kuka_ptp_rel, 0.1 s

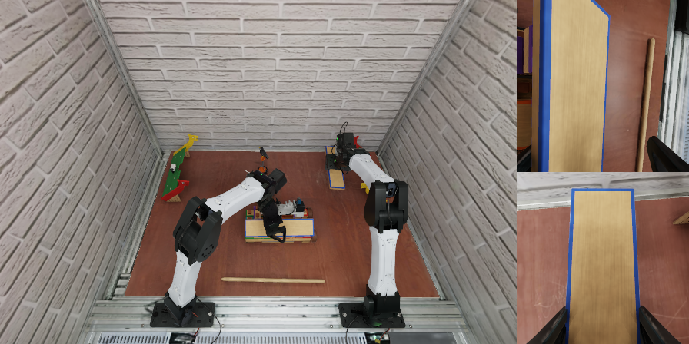R joints 3 134 114 -36 6 7, 591 -292 88, 56 -7 -83, -10 -99 1, 63. L joints -41 117 97 -66 29 43, 254 -18 113, -28 -40 -87, -95 -4 32, 88. Camera -118 65 903, 63 0 -78, 0 -100 0

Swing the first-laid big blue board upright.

R: GRIP(22.5)
L: PTP_REL {A1 -0.03, A2 -0.01, A3 0.02, A4 0.04, A5 0.00, A6 -0.09}
L: GRIP(88.2)
